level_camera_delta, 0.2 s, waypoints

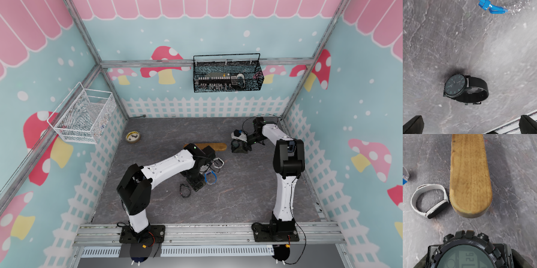R 195 812 548, -77 64 0, 1 1 100, 70. L -53 787 321, -13 99 -2, 65 7 -75, 92. Camera 888, 0 78 62, 100 0 0

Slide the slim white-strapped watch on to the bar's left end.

R500500500500500500490 L482507490494498509501
